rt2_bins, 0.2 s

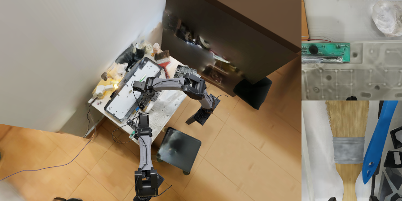R 343 -148 31, 0 -2 -100, 99 10 0, 36. L 236 75 52, 14 0 -99, 0 -100 0, 0. Camera 137 115 1277, 15 -19 -97, -79 -61 0

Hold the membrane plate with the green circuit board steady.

0 128 128 128 128 128 128 151 128 128 128 128 128 128 255
